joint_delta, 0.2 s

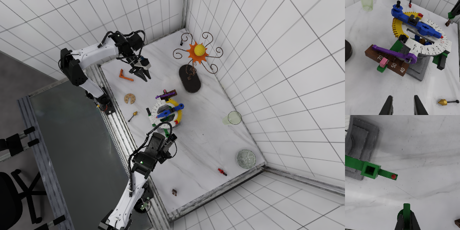R joints 39 76 73 -69 15 20, 242 -170 183, 36 -4 -93, 26 -95 14, 8. L joints 13 93 77 -71 60 70, 323 227 208, 21 -83 -51, -90 -37 24, 25. Camera 297 -149 976, 8 16 -98, 89 -45 0

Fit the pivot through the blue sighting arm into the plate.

R591533567579614643492 L500500500500500500499
